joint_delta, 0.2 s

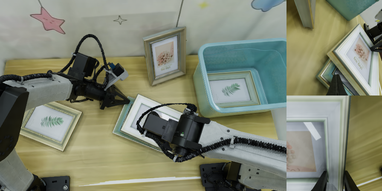R joints 63 82 48 -58 5 91, 108 -131 51, 5 -8 -100, -48 -88 5, 27. L joints -26 115 55 -8 61 20, 263 18 34, -22 -87 -45, -76 -13 63, 0. Camera 52 0 708, 32 -6 -95, -8 -100 4

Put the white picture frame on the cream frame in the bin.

R500474509490501505473 L501508485488457505500
